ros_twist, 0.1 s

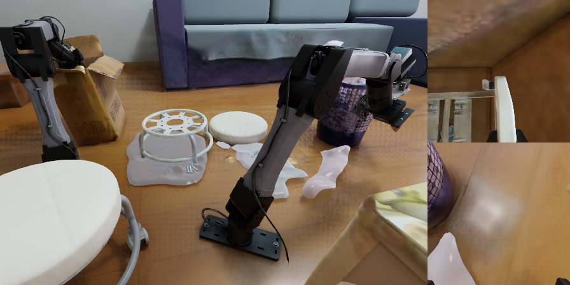R 419 -627 191, 48 -39 -78, -64 -77 -1, 92. L 393 538 268, 71 2 -71, 50 -73 47, 12. Camera -361 -340 488, 81 29 -50, 34 -94 0

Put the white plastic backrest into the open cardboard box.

right_twist: {linear: {x: 0.000, y: 0.000, z: 0.000}, angular: {x: 0.00, y: 0.00, z: 0.00}}
right_gripper: {position: 0.092}
left_twist: {linear: {x: -0.049, y: -0.015, z: 0.029}, angular: {x: 0.02, y: -0.02, z: 0.02}}
left_gripper: {position: 0.000}
